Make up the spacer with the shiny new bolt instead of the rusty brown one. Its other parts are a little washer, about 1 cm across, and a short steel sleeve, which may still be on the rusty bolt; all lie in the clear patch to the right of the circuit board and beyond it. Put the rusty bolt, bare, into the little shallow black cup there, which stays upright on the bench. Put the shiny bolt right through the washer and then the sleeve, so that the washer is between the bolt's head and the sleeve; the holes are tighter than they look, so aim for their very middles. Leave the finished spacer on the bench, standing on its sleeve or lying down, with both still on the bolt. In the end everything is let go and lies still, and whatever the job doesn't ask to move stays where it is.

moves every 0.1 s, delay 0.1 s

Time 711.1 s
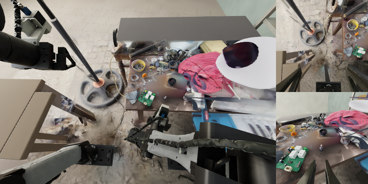C564 R526623289537521590593500462021 L431564311502587549600501494093

done
